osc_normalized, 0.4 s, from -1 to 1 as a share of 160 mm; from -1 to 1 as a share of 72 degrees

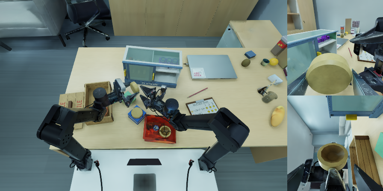R 322 23 188, 67 74 1, 0 1 -100, 84. L 349 65 182, 50 -87 0, -87 -50 1, 66. Camera -113 30 866, 52 -2 -85, 0 -100 2

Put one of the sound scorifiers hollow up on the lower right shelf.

[0.138, 0.147, -0.003, 0.000, -0.002, -0.002, -0.92, 0.000, 0.000, 0.000, 0.000, 0.000, 0.000, -0.19]
